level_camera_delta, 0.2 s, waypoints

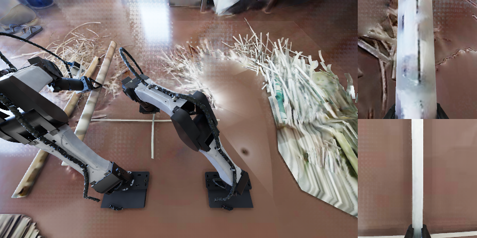R -141 505 287, 2 98 18, 100 -2 1, 9. L -478 451 428, 27 75 61, 93 -36 2, 40. Camera 557, 0 90 43, 100 0 0

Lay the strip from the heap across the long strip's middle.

R500500501500500500491 L500500500500500500460
